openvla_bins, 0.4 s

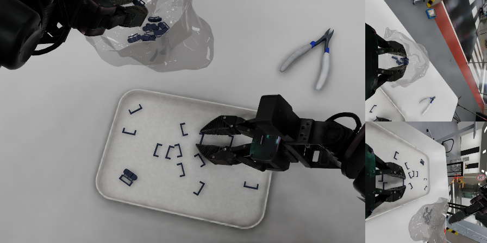R 39 33 885, -79 -2 62, 29 -90 34, 24. L -85 -207 871, 47 -22 85, 74 63 -25, 27. Camera 852, -7 -37 -92

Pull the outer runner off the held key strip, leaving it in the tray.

128 128 127 128 128 128 99 127 127 127 128 127 127 114
